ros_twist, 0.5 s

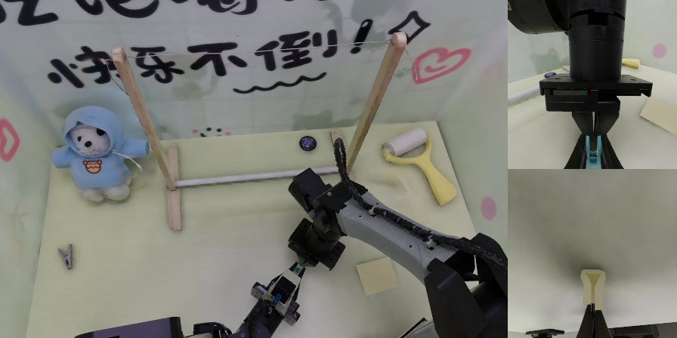R 196 -129 35, -23 24 -94, -64 -76 -4, 2. L 170 -107 83, 76 -65 -11, -65 -76 -2, 15. Camera 32 -18 852, 43 -2 -90, -7 -100 -1

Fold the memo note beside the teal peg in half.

right_twist: {linear: {x: 0.000, y: 0.000, z: 0.000}, angular: {x: 0.00, y: 0.00, z: 0.00}}
right_gripper: {position: 0.002}
left_twist: {linear: {x: 0.000, y: 0.001, z: -0.021}, angular: {x: 0.00, y: 0.00, z: 0.00}}
left_gripper: {position: 0.000}
